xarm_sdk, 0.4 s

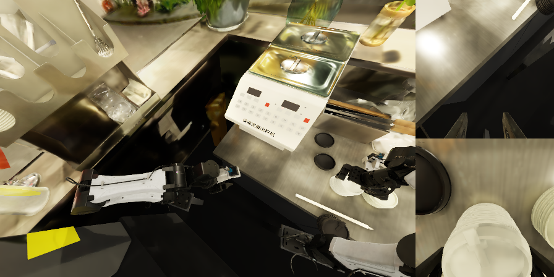R 280 -437 59, 7 -3 -100, -34 -94 0, 93. L 141 49 128, 30 -62 -73, -90 -44 0, 42. Camera 34 15 729, 40 27 -88, 30 -94 -15
right.set_servo_cartesian([280.4, -437.4, 59.4, 179.8, -4.3, -19.6])
right.set_gripper_position(837)
left.set_servo_cartesian([140.5, 48.9, 128.5, -179.7, -43.5, -64.2])
left.set_gripper_position(376)

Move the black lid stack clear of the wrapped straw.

right.set_servo_cartesian([280.1, -438.2, 91.6, 180.1, -4.2, -19.6])
right.set_gripper_position(850)
left.set_servo_cartesian([140.6, 48.8, 128.6, -179.6, -43.6, -64.3])
left.set_gripper_position(381)
